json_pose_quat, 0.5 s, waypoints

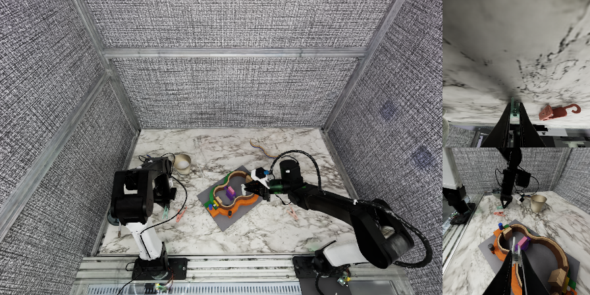R 265 -37 150, 16 93 -34, 99 -17 0, 12. L 245 321 19, -29 2 -96, -2 -100 -2, 12. Camera -127 75 880, 64 -1 -77, -1 -100 0
{"right": {"position": [0.265, -0.037, 0.150], "rotation": [0.369, -0.626, -0.528, -0.439], "gripper": 0.012}, "left": {"position": [0.245, 0.321, 0.019], "rotation": [0.011, -0.989, 0.007, 0.145], "gripper": 0.012}}

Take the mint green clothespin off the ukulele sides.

{"right": {"rotation": [0.368, -0.627, -0.527, -0.440], "gripper": 0.000}, "left": {"position": [0.230, 0.319, 0.019], "rotation": [0.006, -0.985, 0.002, 0.174], "gripper": 0.000}}
